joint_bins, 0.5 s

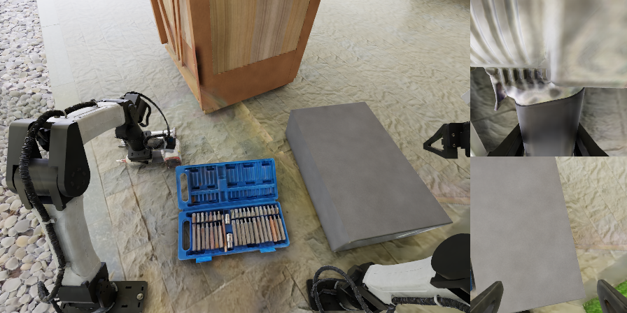R joints -42 89 110 -87 -17 -37, 269 -483 321, 48 -4 -88, -2 -100 3, 94. L joints -2 124 92 -55 2 81, 418 287 24, 4 -4 -100, -99 -12 -4, 44. Camera -6 7 684, 55 -4 -84, -1 -100 4

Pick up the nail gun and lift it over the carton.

128 128 128 128 128 128 255 127 118 149 102 136 123 0
